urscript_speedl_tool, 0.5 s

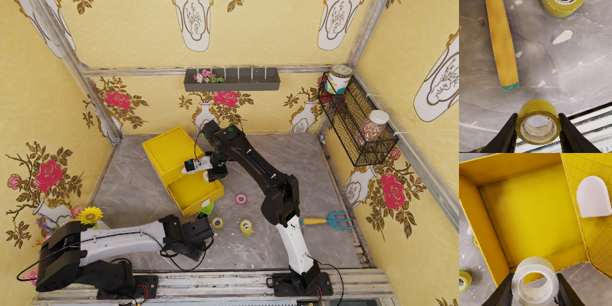R -88 696 478, -37 93 2, -28 -14 95, 45. L -144 830 243, 7 99 15, 91 0 -42, 45. Camera 885, -1 76 65, 100 2 0

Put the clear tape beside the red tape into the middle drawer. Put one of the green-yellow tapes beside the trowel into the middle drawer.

speedl(in_tool([0.026, 0.002, 0.011, -0.03, -0.01, 0.00]), a=5) # right
rq_move(142) # right
speedl(in_tool([0.001, 0.001, 0.000, 0.00, 0.00, 0.00]), a=5) # left
rq_move(140) # left
